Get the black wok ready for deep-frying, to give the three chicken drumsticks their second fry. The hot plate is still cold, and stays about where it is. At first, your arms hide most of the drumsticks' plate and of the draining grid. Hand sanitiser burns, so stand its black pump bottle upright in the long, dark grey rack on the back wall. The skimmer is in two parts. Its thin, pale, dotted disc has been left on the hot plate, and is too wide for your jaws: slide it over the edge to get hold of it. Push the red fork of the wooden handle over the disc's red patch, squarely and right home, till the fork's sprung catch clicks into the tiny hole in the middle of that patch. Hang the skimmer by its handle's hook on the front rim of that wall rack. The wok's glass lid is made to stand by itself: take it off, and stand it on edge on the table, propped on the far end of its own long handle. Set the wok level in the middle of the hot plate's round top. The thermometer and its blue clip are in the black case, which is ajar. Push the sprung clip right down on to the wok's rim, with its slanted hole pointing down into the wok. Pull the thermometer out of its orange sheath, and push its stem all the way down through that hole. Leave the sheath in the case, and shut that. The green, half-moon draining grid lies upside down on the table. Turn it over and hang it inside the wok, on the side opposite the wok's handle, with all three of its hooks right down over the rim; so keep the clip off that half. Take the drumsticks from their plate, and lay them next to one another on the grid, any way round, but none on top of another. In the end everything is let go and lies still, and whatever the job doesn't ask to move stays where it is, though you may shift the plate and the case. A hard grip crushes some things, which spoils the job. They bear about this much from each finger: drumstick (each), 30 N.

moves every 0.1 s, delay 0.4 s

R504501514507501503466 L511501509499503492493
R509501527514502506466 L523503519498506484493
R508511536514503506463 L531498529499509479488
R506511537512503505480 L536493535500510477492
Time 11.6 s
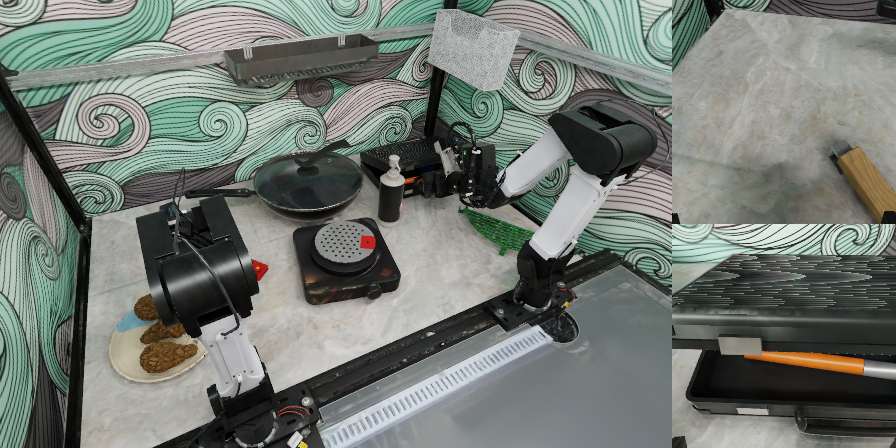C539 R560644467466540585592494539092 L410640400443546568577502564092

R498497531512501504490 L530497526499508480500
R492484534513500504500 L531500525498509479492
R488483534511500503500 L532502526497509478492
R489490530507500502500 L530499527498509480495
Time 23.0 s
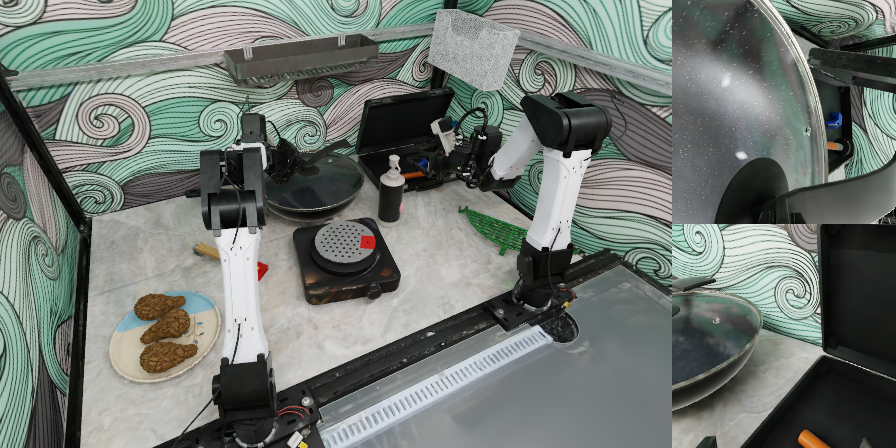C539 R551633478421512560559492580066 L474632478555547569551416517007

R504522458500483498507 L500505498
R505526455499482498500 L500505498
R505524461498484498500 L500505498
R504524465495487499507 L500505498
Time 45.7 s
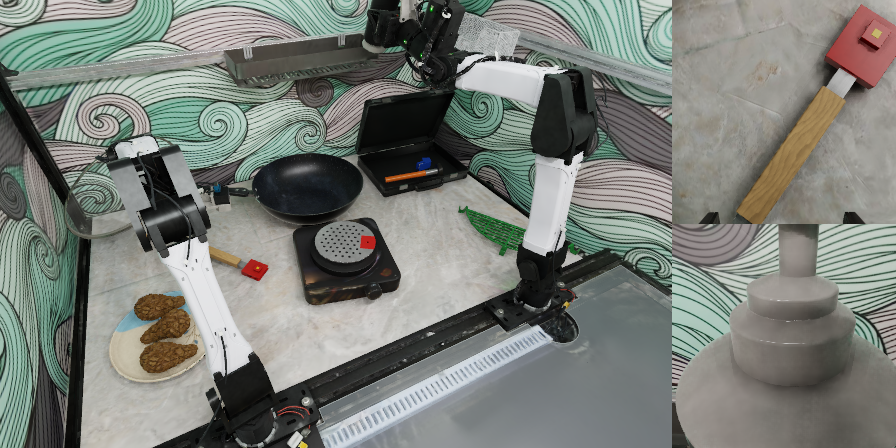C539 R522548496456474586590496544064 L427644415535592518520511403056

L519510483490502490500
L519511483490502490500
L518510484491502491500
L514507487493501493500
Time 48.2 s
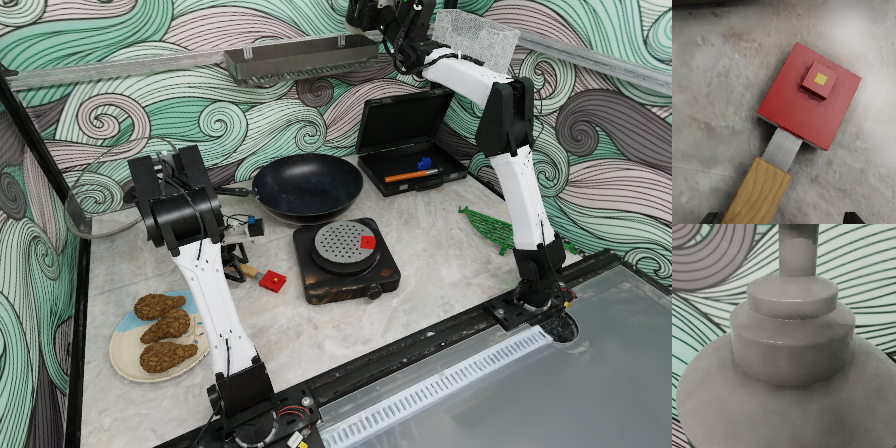C539 R511541516457465583590497544064 L449657399549587500511493401056

R493550519485500493490 L499507507502498503500
R494550518484500493490 L495502508502498503500
R495548517484500493490 L495501506502498503500
R497540514487500495490 L495501505501498503500
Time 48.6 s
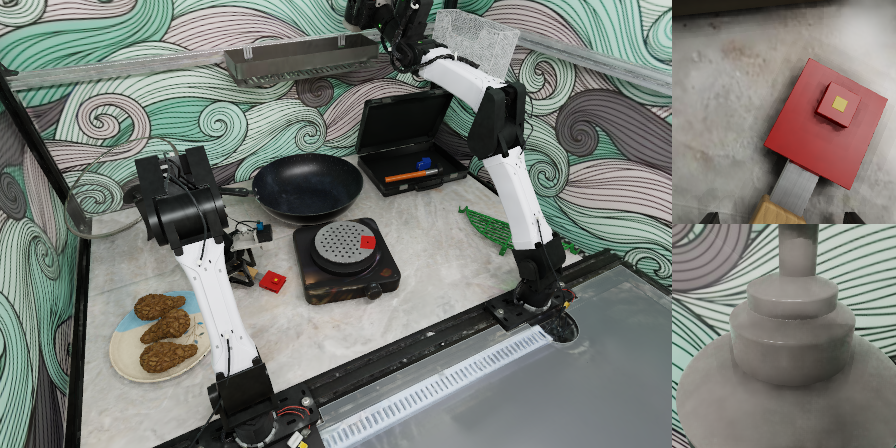C539 R510544519457469585590496544064 L454663400549587502511496401056

R498535513489500496490 L496501505501498503500
R498531512490500497490 L496501504
R498530511491500497490 L497501502
R499528511491501497490 L498500501
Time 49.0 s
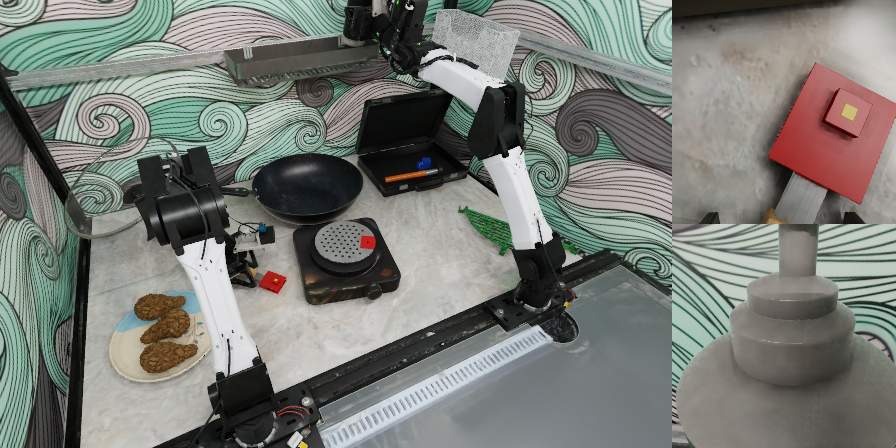C539 R509553521455481587589495545064 L453663401548588503512497401056

R499526511493500498490
R498525511493500498490
R498528512492500498490
R498527512492500498490
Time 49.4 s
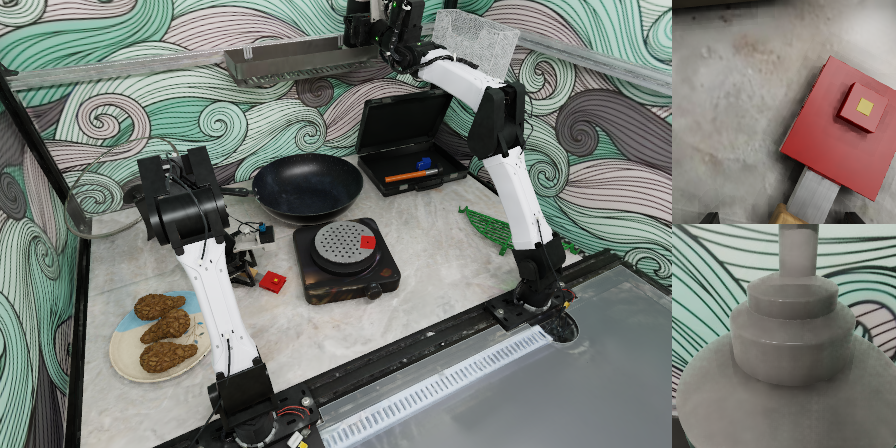C539 R508557521454487588589494545064 L452664402546588504513498401056

R498527512492500498490
R498527512493500498490
R498527512493500498490
R498527511493500498490
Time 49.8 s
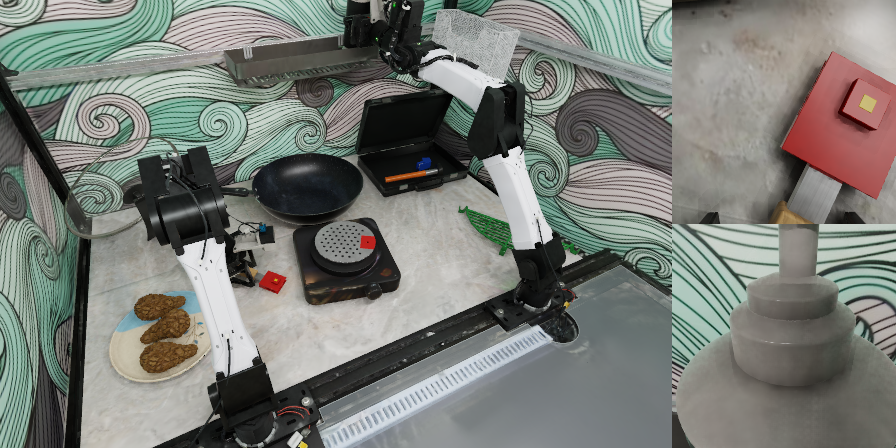C539 R508557521454488588589494545064 L452664402546589504513498401056

R498527511493500498490
R498526511493501498490
R498522509495500498490
R498512506
R500497501
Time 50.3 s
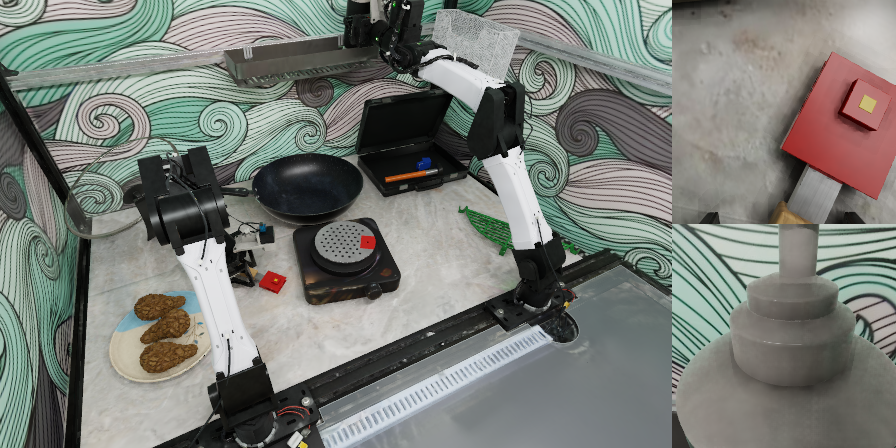C539 R509558521454490588589495545064 L452664402546589504513498401056

R500498500
R500498500
R500498500
R500498500
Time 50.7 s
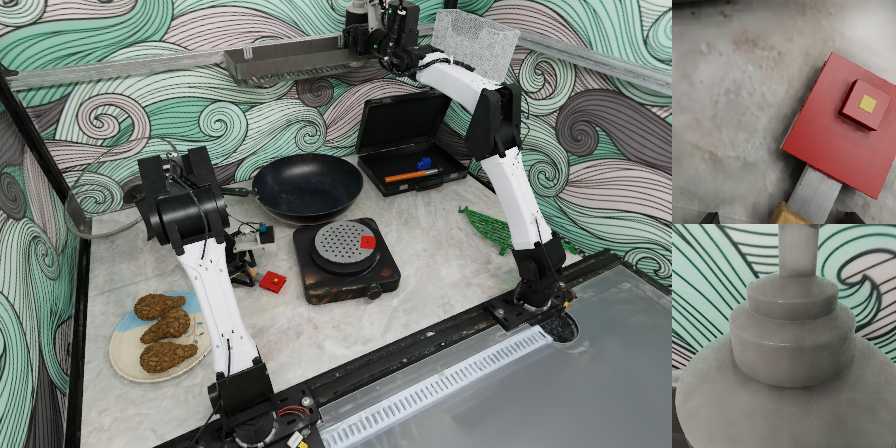C539 R508565523454496589589495546064 L452664402546589504513498401056

R500498500
R500498500
R500498500
R500498500
R500498500
hold
R500498500501501501529 L500499500500500499460
R501498500501501501529 L500499500500500499460
R500499500500500500526 L500499500500500500462
R499514501494500497500 L500499501501500500479
R498521502492500495500 L500500501501500500479
R499523503491501495500 L500500501501500500479
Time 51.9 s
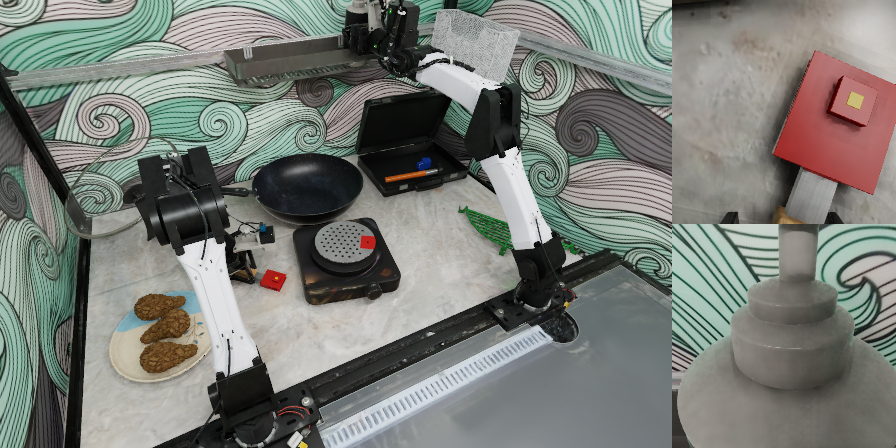C539 R508562523454492589589496546078 L452664402546589504513498401031

R499522503492500495500
R503517492493500496500
R508511480495500497500
R514508471496500497500
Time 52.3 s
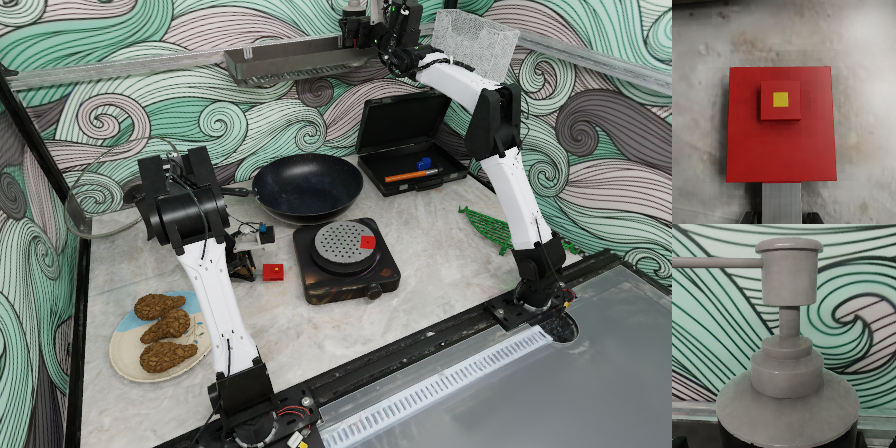C539 R508559523455486588589497545091 L452664401546589504513498401022

R518493465499500500500
R520486460500502501500
R518490457498503501500
R515499456496504500500
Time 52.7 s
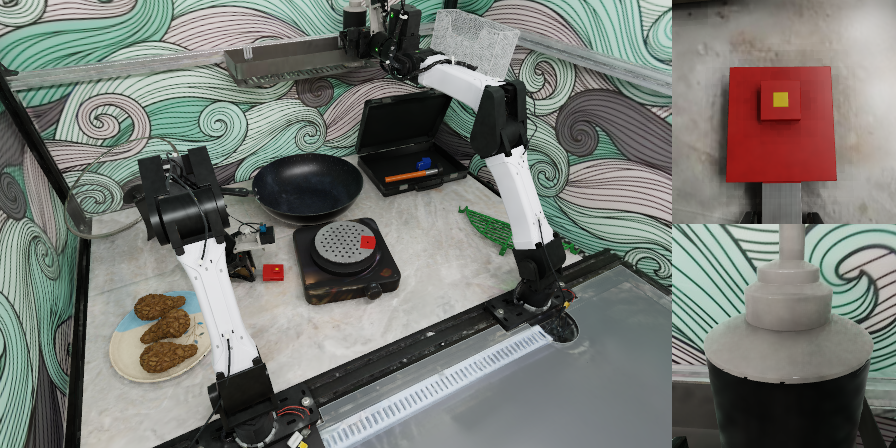C539 R510567521454497589589495546091 L452664401546589504513498401022

R505513458491504498493
R499525462487505497493
R496535465483506495500
R496542464481506493495
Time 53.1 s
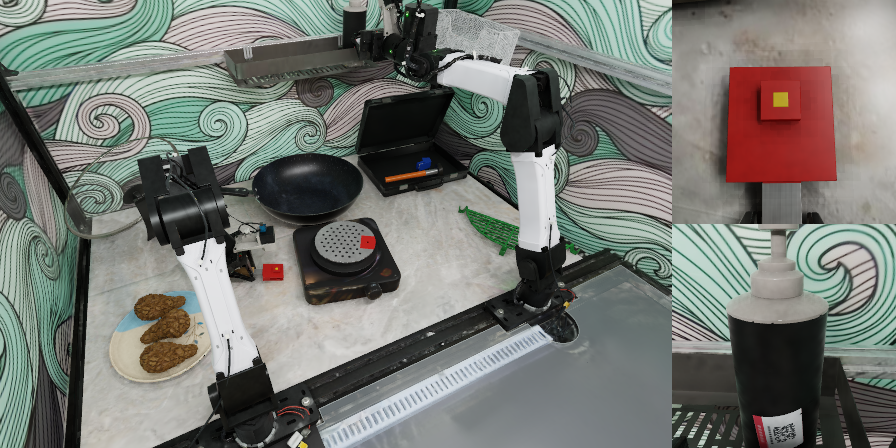C539 R518565507456500590590496544091 L452664402546589505513498401022

R498544462480506492495
R499541460480507492500
R502533468484506494500
R502532467485506494494
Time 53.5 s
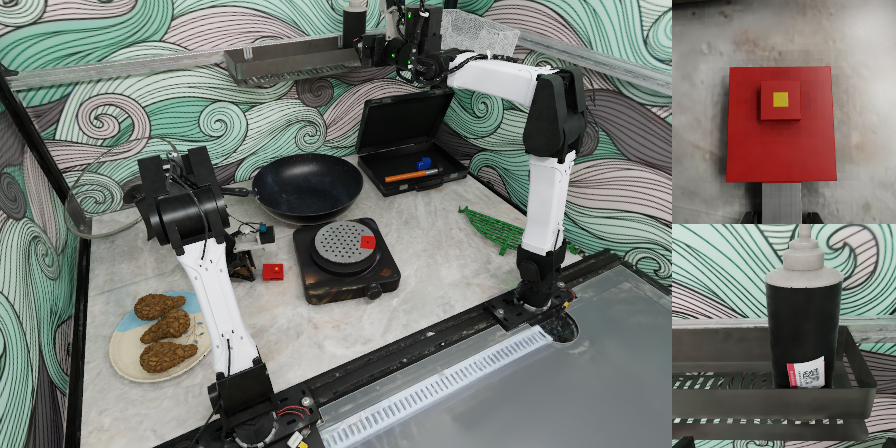C539 R516568495459510590591499542083 L452664402546589505513498401022

R503536465484506493494
R501538459482506492500
R500533464485505493500
R502532464485505493495
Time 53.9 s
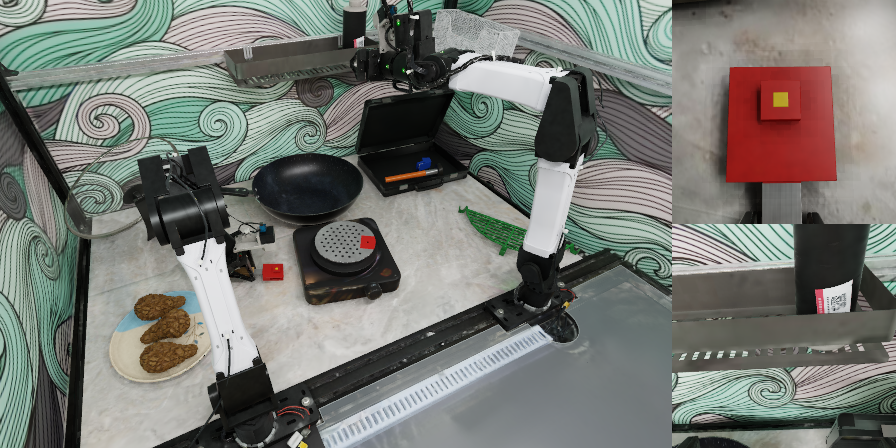C539 R514574485462523589592501539079 L452664402546589505513498401022

R504532464485506493495
R503533459484506492500
R503527464486505493500
R504524464487505493494
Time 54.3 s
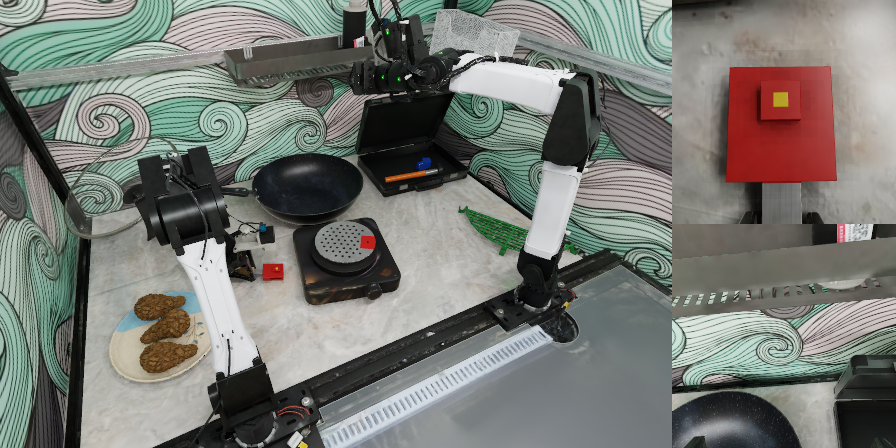C539 R512581473465537586593502536074 L452664402546589505513499401022

R505522464487505494494
R503525459485505493500
R503523465487504493500
R504524466487505492495
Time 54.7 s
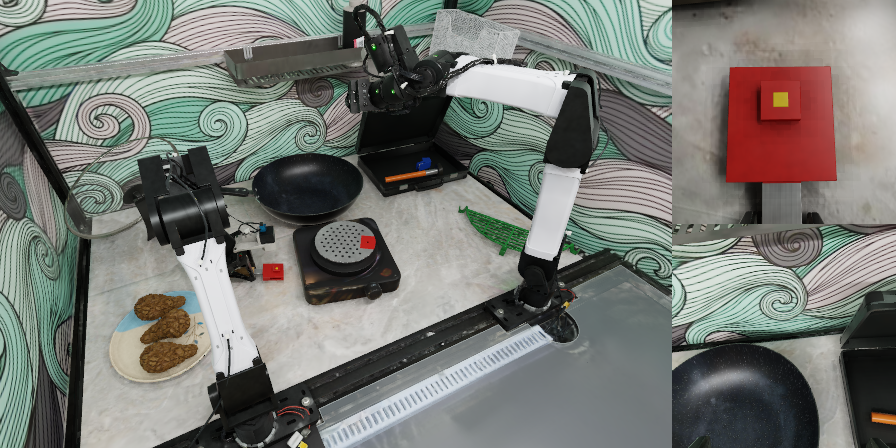C539 R510590461470552580594503534068 L452664402546589505513499401022

R504530465486506490495
R502536460485506488500
R503534469488505489500
R505535469487506488494
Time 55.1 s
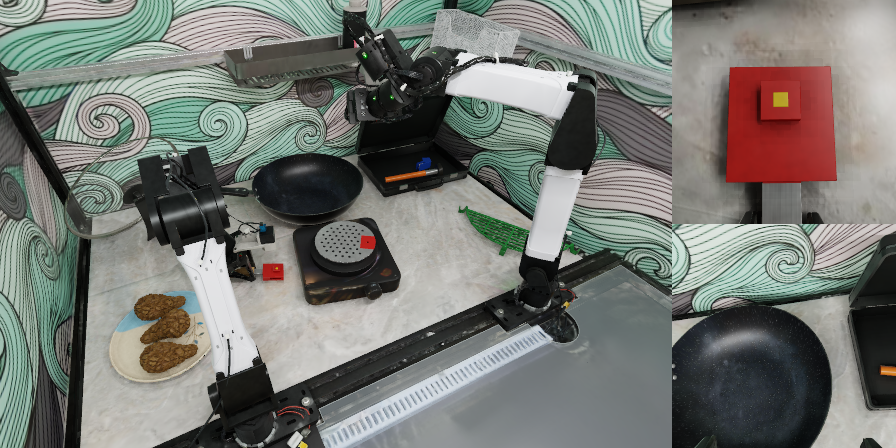C539 R509592449471561574595506532063 L452664402546589505513499401022

R506534468486506488494
R503535461484505489500
R502532464487503489500
R504534463486504489495
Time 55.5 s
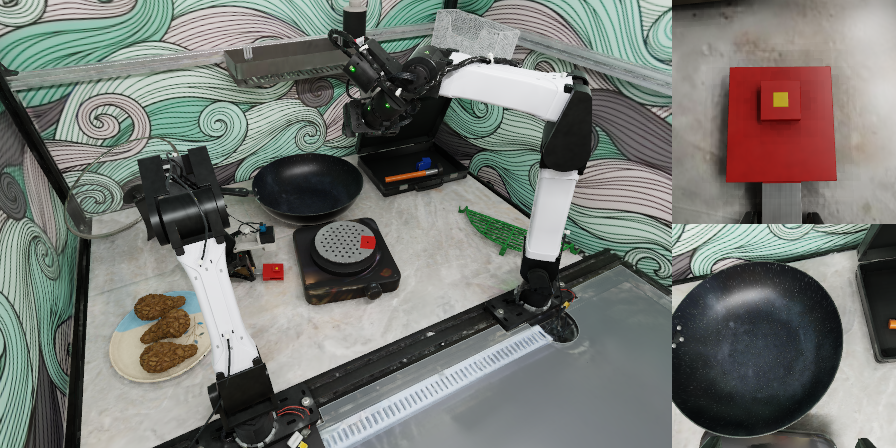C539 R508598439476571566596505528058 L452664402546589505513499401022

R503533462485504489495
R502535457483504489500
R503530464486503489500
R504531463486503489494
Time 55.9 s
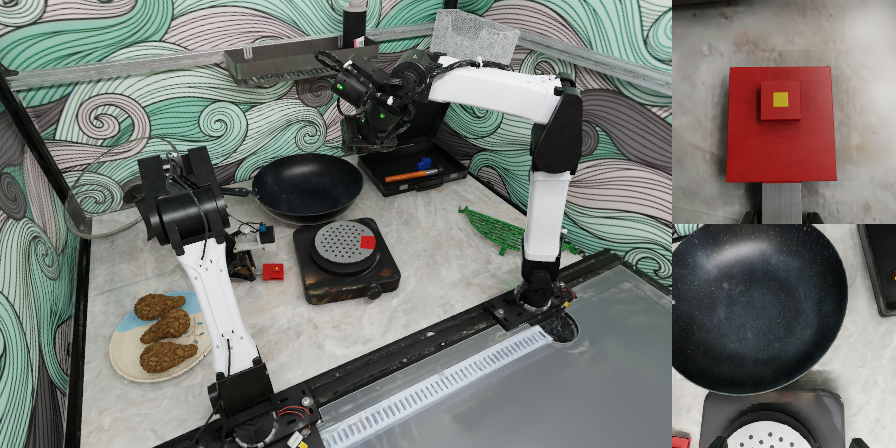C539 R506603430481579559597505525054 L452664402546589505513499401022

R504531462485504489494
R503532459485503488500
R504529464487503489500
R505527469489502489495
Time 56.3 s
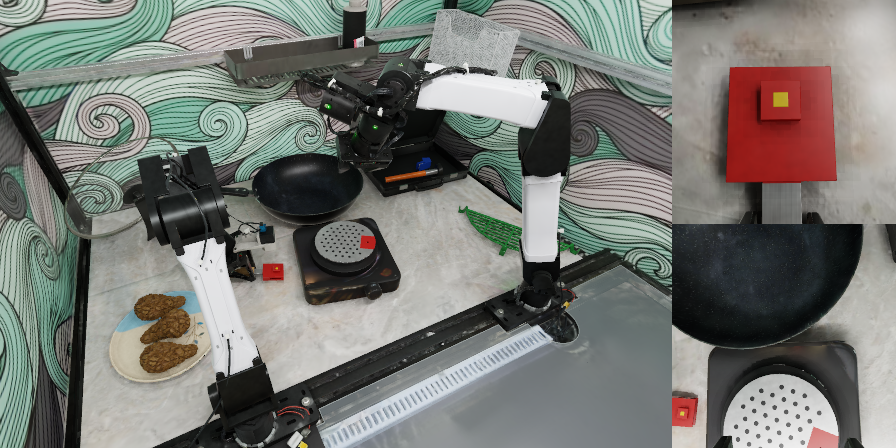C539 R504609418485587547597505522048 L452664402546589505513499401022

R506523474491501489495
R505521477493500490500
R505520480494500490500
R506519482495500490500
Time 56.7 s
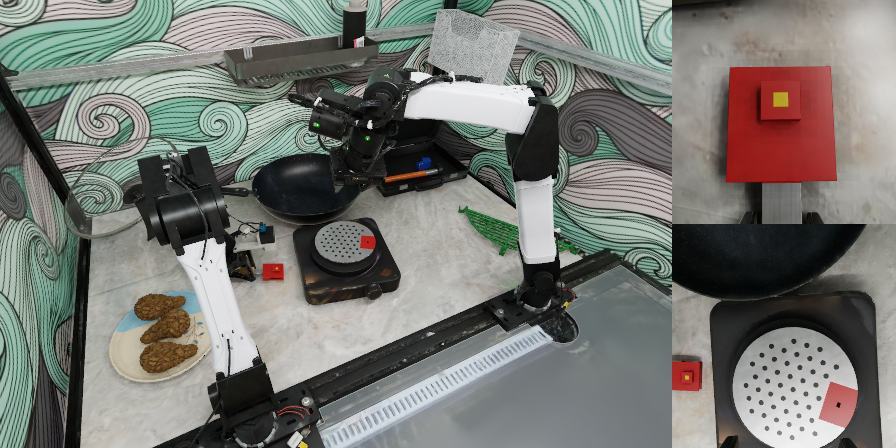C539 R501614408488592536598505519043 L452664402546589505513499401022

R507518485496499490500
R507517486497499490500
R508517487497499490500
R507517487497499489500
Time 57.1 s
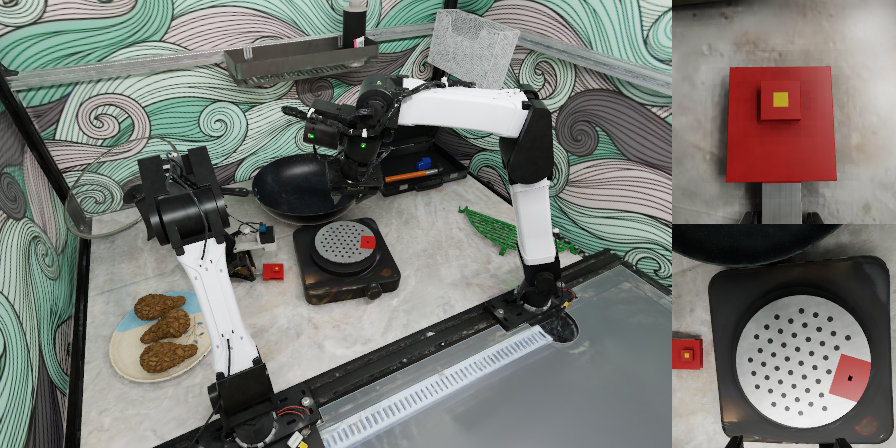C539 R500616404489594531598505519040 L452664402546589505513499401022

R508516488497499490500
R508514491498499490500
R510513493499499490500
R511513495499499490500
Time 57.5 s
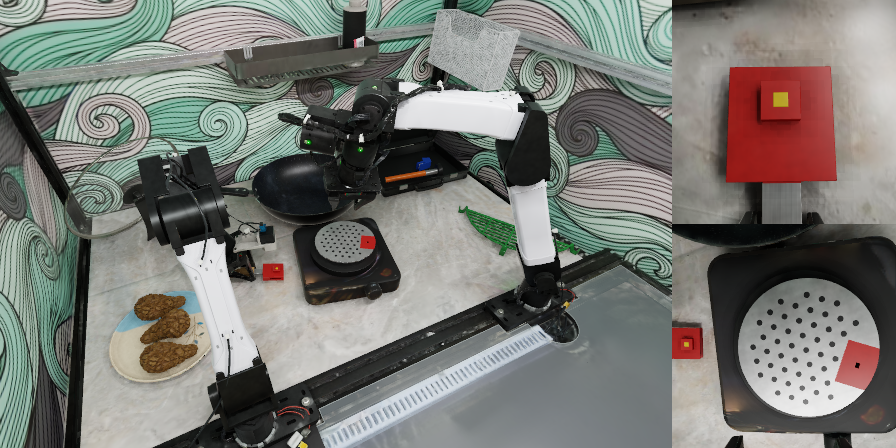C539 R499618400490595528598504518040 L452664402546589505513499401022

R511513495499499491500
R511513495499499491500
R510512495500499491500
R508509497500499493500
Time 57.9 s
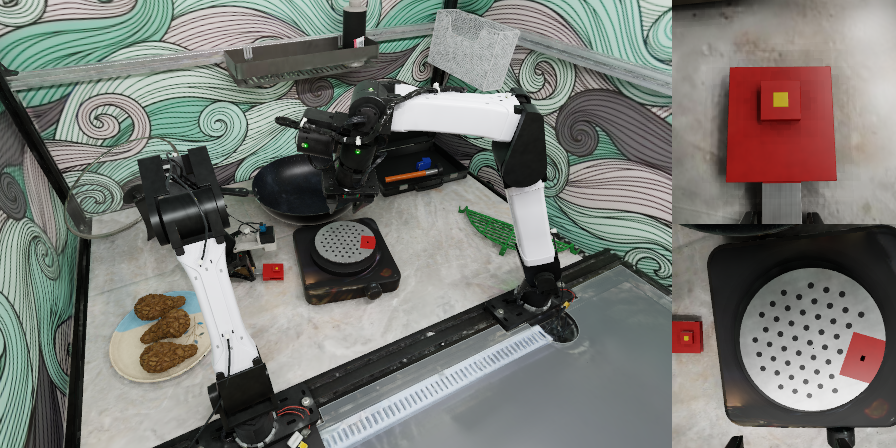C539 R498618399491596527598504518040 L452664402546589505513499401022

R506505499500500496500
R503500501
R502498502
R501498502
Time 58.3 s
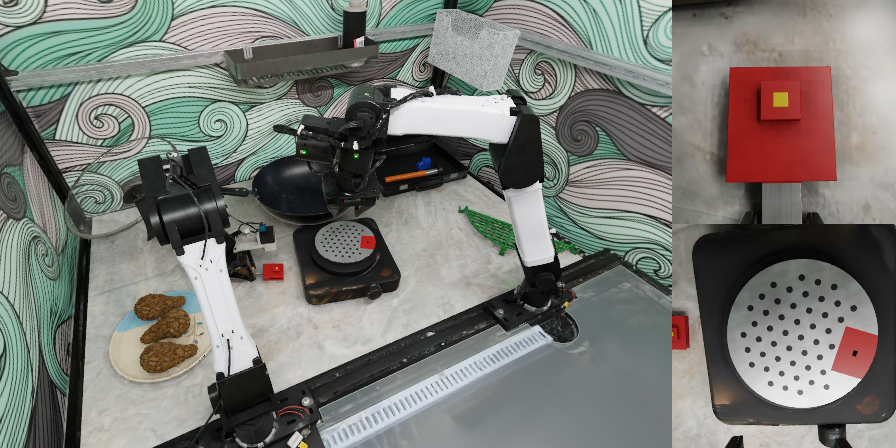C539 R500621398496596526598499519040 L452664402546589505513499401022

R500498502
R500498502
R500498502
R500498501
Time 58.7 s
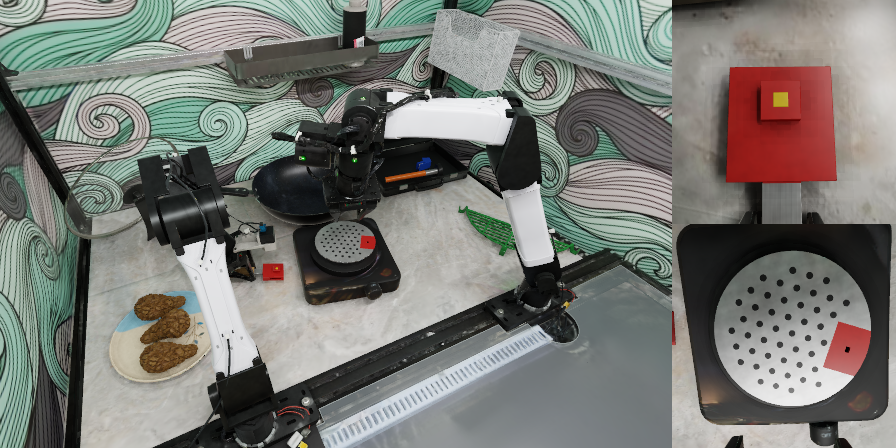C539 R501622398499597526598496520040 L452664402546589505513499401022

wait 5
R498505514498498500500
R495511527496496500500
R492516537494495500500
R491521541493495499500
R489526539492495498500
R486528536492494498500
R484528535493495500500
R484526534494497502500
R485525530495498502500
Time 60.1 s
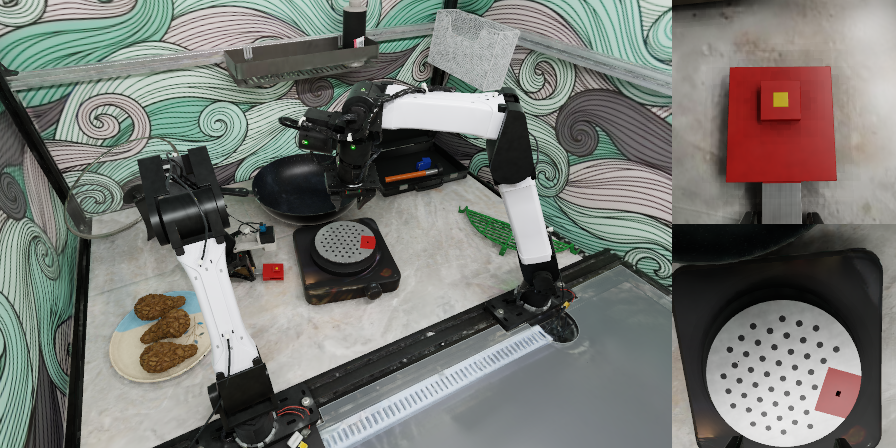C539 R501625412500597522598496518040 L452664402546589505513499401022

R485527521496497503500
R487528512497497503500
R489528506497497503500
R491526503497497502500
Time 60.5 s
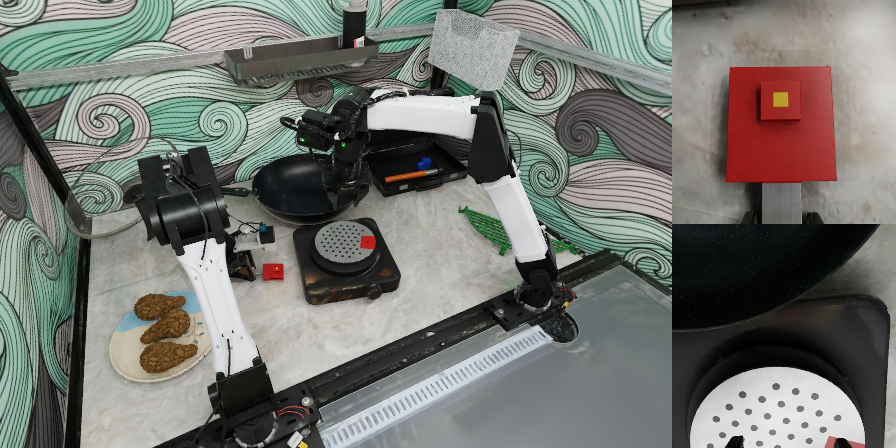C539 R499633424502598518598495518040 L452664402546589505513499401022

R491522503498497502500
R493520502498498501500
R495520501498498500500
R496517501498498500500
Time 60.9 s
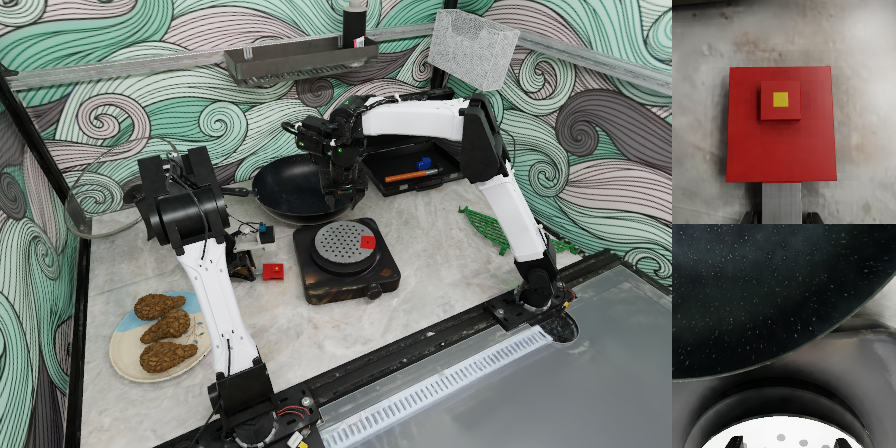C539 R498639427501599517598496518040 L452664402546589505513499401022

R497517500497498499500
R498517500497498499500
R499519499497498499500
R500520499497498498500
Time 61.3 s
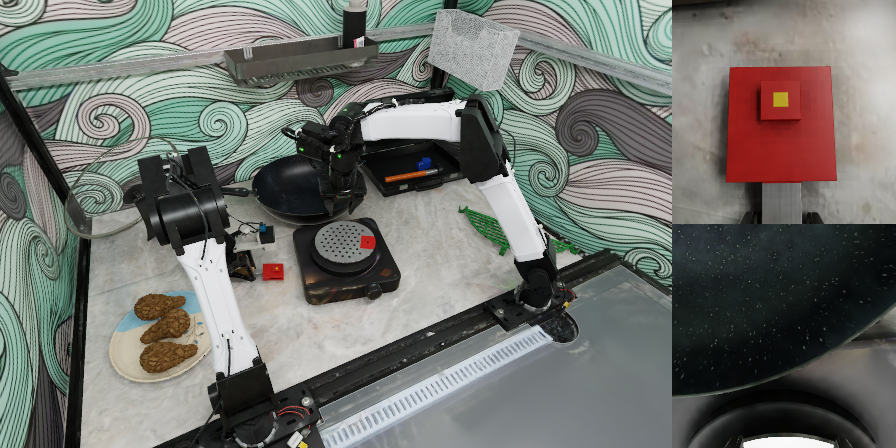C539 R497642427500599517598497518040 L452664402546589505513499401022

R499516499497498499500
R497511500497498500500
R497511500497498500500
R498511500497498499500
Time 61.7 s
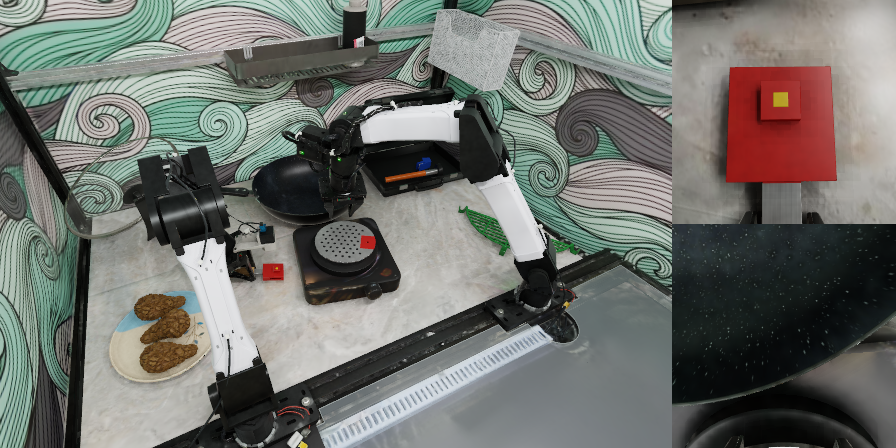C539 R498644427501599517598496518040 L452664402546589505513499401022

R498511500497498499500
R498511500
R498508500
R498504499
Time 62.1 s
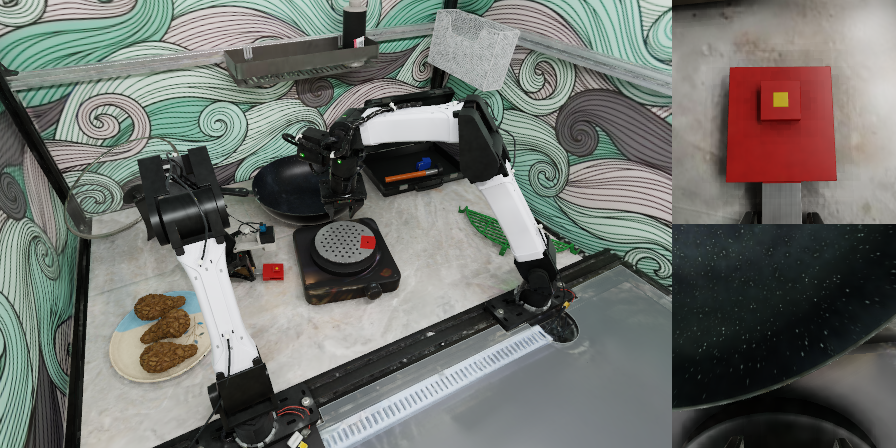C539 R498644427501599516598496519040 L452664402546589505513499401022

R498504500
R498504500
R498503499
R499503499
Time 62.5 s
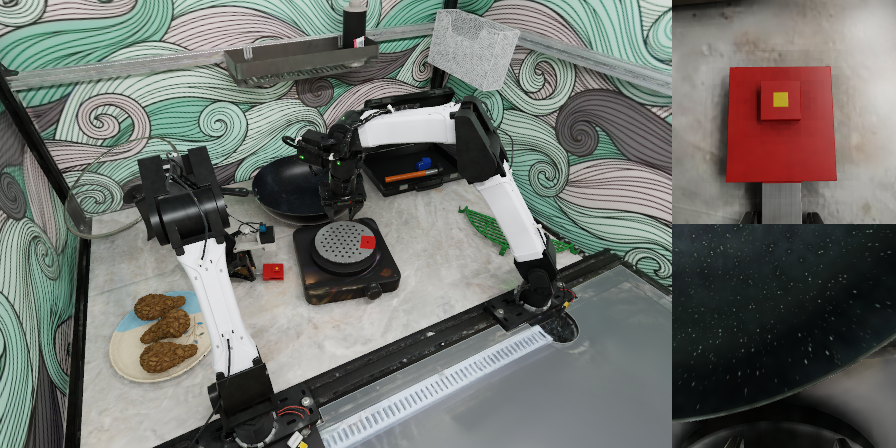C539 R498646427501599515598496520040 L452664402546589505513499401022

R499503499
R499503499
R500503499
R500503499
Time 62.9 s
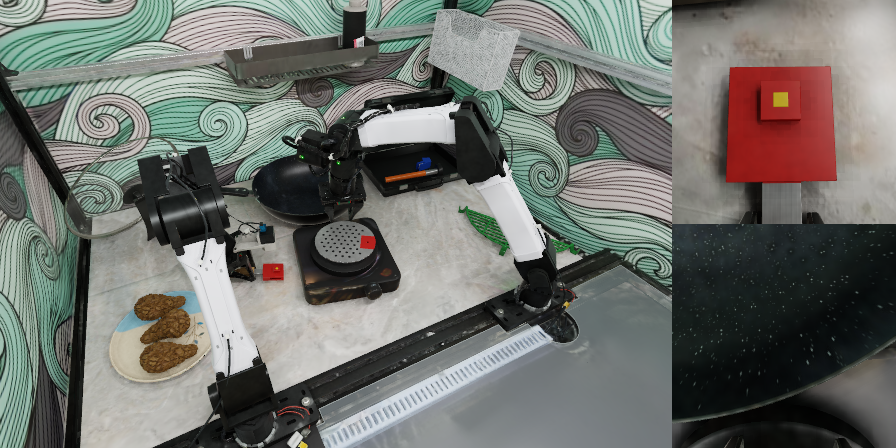C539 R498646427501599514598496520040 L452664402546589505513499401022

R501503499
R501503493
R501503487500501500500
R502503482
R504503478
R504502474
R504502469497501500500
R505502464495501499500
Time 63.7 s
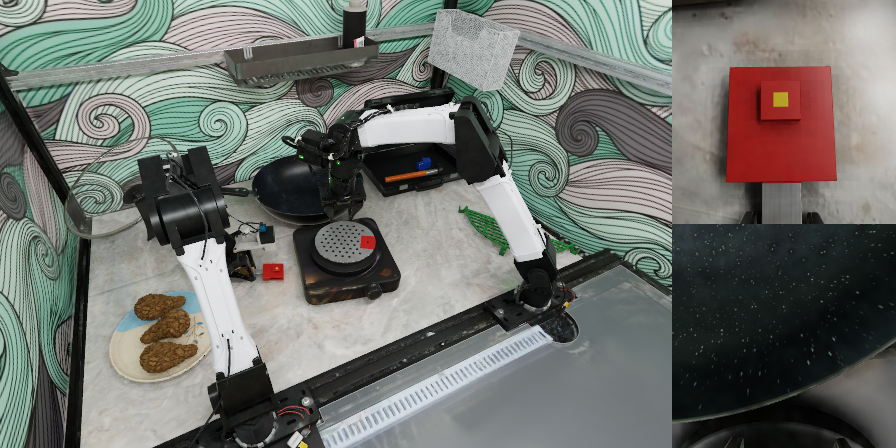C539 R498646427501599515598496520040 L452664402546589505513499401022

R506502461494501499500
R508502459493500498500
R509502458492500498500
R510502463492500498500
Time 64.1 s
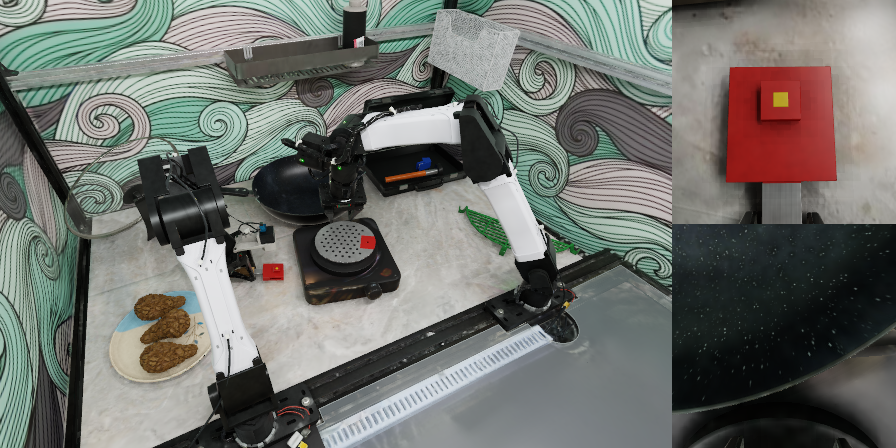C539 R497646425500598521598496519040 L452664402546589505513499401022

R510502469492500497500
R510502474492500497500
R510502476492500497500
R513497481492500495500
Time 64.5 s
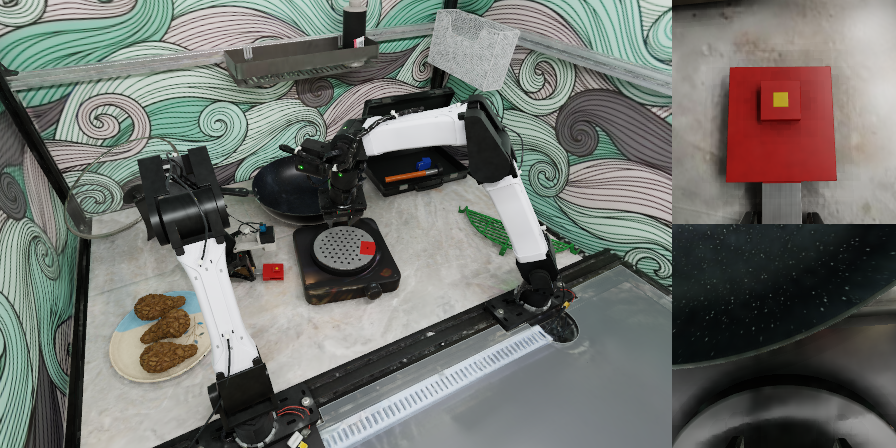C539 R497646420499598522598497520040 L452664402546589505513499401022

R515493486491500494500
R512468487493498495500
R507444491496497497500
R499444493504490500500
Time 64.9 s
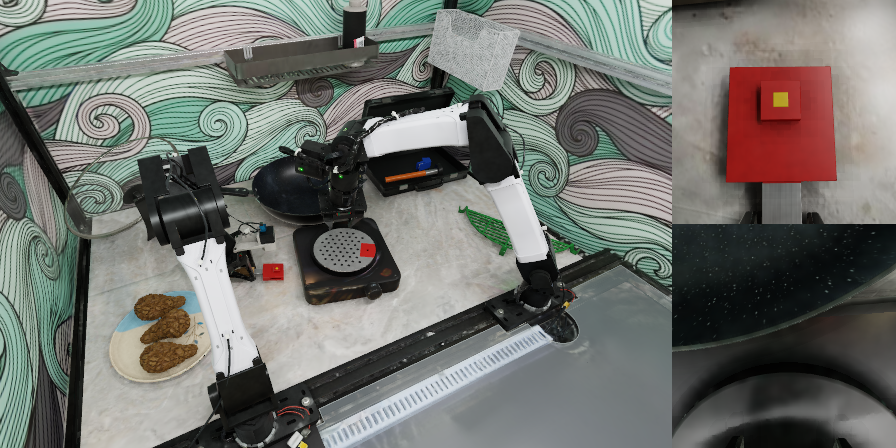C539 R497646420499598522598497520040 L452664402546589505513499401022

R496455494510484502500
R500477491514479499500
R497482489517475499500
R492479491519474502500
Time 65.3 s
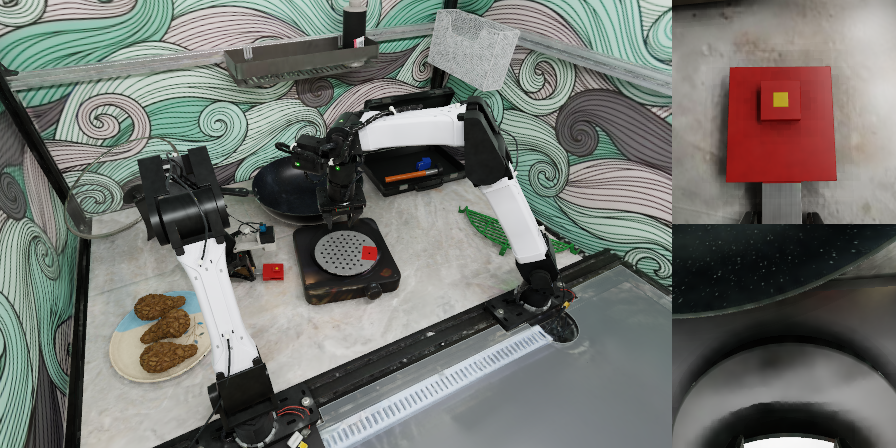C539 R495637417498599515597498522040 L452664402546589505513499401022

R488471494521474506500
R486466496522475508500
R486464496523475508500
R485464495523475508500
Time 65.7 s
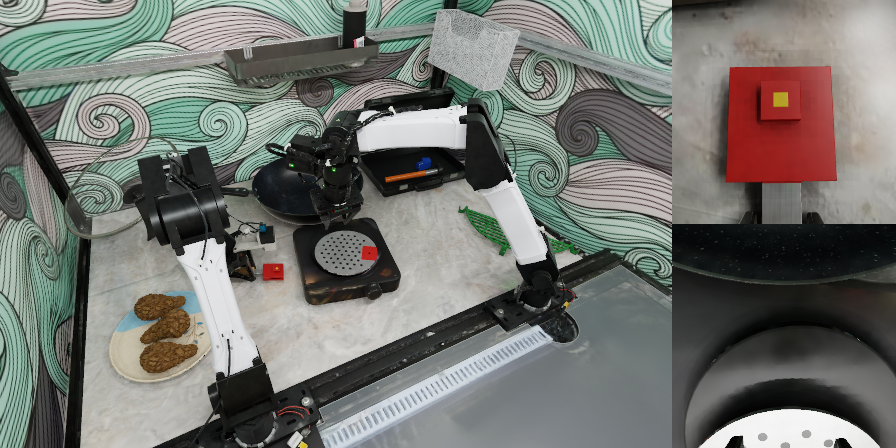C539 R495641413501598521591490540040 L452664402546589505513499401022

R486466493523475507500
R487466492523476507495
R487464492523477507495
R488462491523478508500
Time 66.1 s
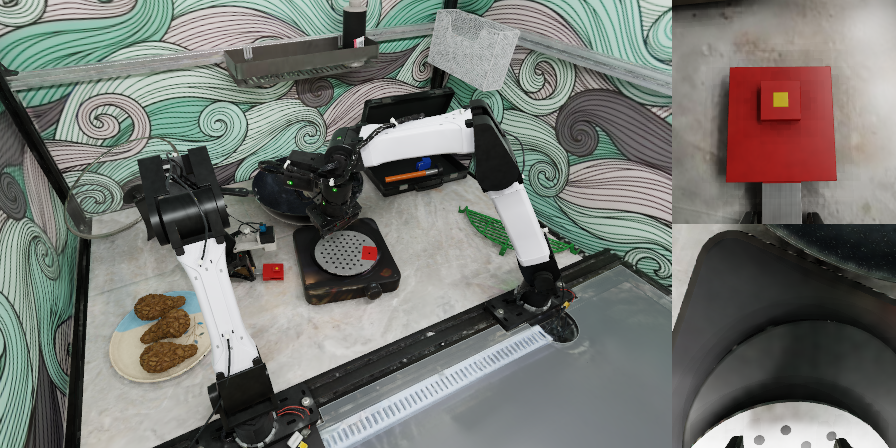C539 R494643408494593536575481563040 L452664402546589505513499401022

R488461491523478508500
R490460490523479508500
R491460489523479508500
R492461487523480508500
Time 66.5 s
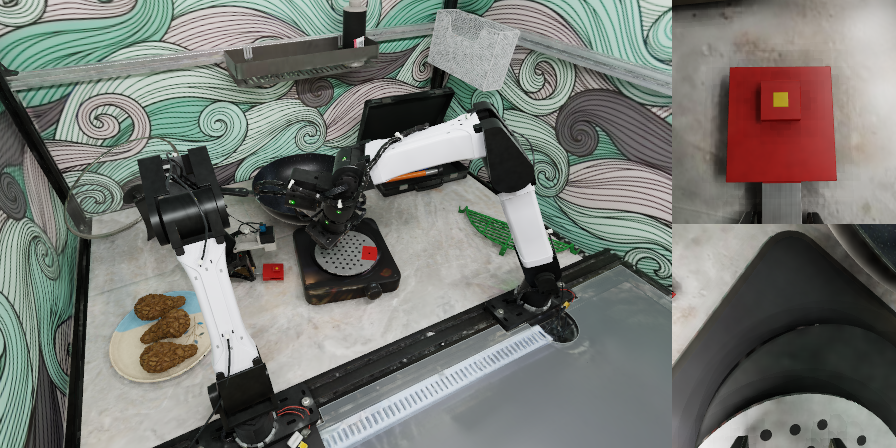C539 R493645404486588546559470575036 L452664402546589505513499401022

R494461486523480507500
R495462485523481507500
R497462484523482507500
R500462483524482507495
